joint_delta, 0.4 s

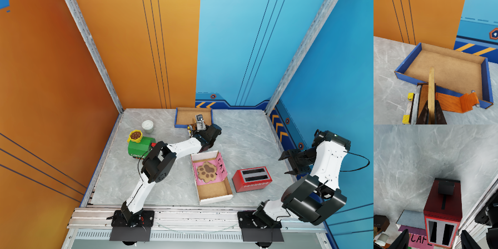R joints -41 83 80 -92 -16 38, 194 -414 195, 13 26 -96, -97 -16 -18, 59. L joints -48 129 98 -8 -59 -37, 475 -13 149, 91 27 -32, 30 -95 4, 6. Camera -123 40 882, 64 1 -77, 1 -100 0

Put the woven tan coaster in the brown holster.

R500500500500500500501 L501529497503504494494
